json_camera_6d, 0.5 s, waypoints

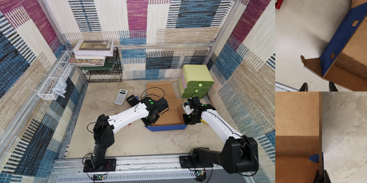R 351 217 832, 1 50 87, 100 -6 3, 5. L 80 199 777, 5 51 86, 82 -52 26, 28. Camera 883, -3 -63 -78
{"right": {"position": [0.351, 0.217, 0.832], "rotation": [-0.064, -0.866, 0.496, 0.998, -0.059, 0.026], "gripper": 0.005}, "left": {"position": [0.080, 0.199, 0.777], "rotation": [-0.576, -0.690, 0.438, 0.816, -0.516, 0.260], "gripper": 0.028}}

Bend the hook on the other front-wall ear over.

{"right": {"position": [0.351, 0.218, 0.831], "rotation": [-0.058, -0.866, 0.496, 0.998, -0.054, 0.024], "gripper": 0.000}, "left": {"position": [0.052, 0.211, 0.789], "rotation": [-0.793, -0.574, 0.203, 0.589, -0.639, 0.494], "gripper": 0.028}}
